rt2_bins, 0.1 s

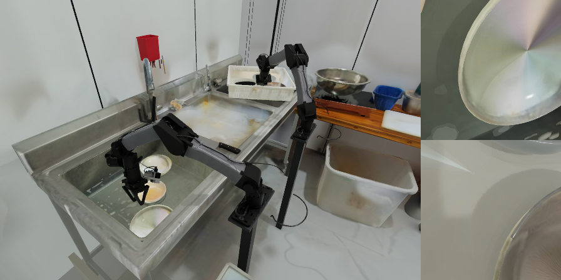R 414 -660 141, 26 -55 -80, -83 -54 11, 3. L 414 498 -3, -31 24 -92, -93 11 34, 55. Camera -193 848 707, 48 -68 -55, -82 -58 0

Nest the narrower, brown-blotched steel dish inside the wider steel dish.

0 128 128 135 127 128 128 255 128 128 128 128 128 128 101
